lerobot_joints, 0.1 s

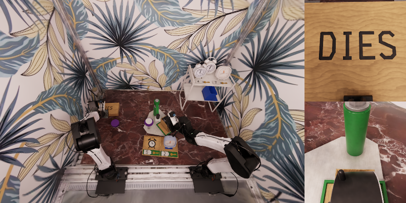R joints 34 81 31 21 -1 -3, 327 -83 113, 71 50 -50, 59 -81 3, 42. L joints 21 104 62 -13 10 15, 427 440 57, 58 3 -81, 5 -100 -1, 5. Camera -94 68 887, 62 -3 -79, -1 -100 3
{"right_j1.pos": 34.5, "right_j2.pos": 80.8, "right_j3.pos": 31.2, "right_j4.pos": 20.9, "right_j5.pos": -0.6, "right_j6.pos": -2.6, "right_grip.pos": 46, "left_j1.pos": 21.5, "left_j2.pos": 104.5, "left_j3.pos": 62.5, "left_j4.pos": -12.6, "left_j5.pos": 10.4, "left_j6.pos": 14.6, "left_grip.pos": 6}

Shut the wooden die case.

{"right_j1.pos": 34.7, "right_j2.pos": 74.9, "right_j3.pos": 35.8, "right_j4.pos": 11.3, "right_j5.pos": -0.5, "right_j6.pos": -2.5, "right_grip.pos": 31, "left_j1.pos": 21.8, "left_j2.pos": 90.0, "left_j3.pos": 55.3, "left_j4.pos": -14.7, "left_j5.pos": 17.3, "left_j6.pos": 4.4, "left_grip.pos": 6}
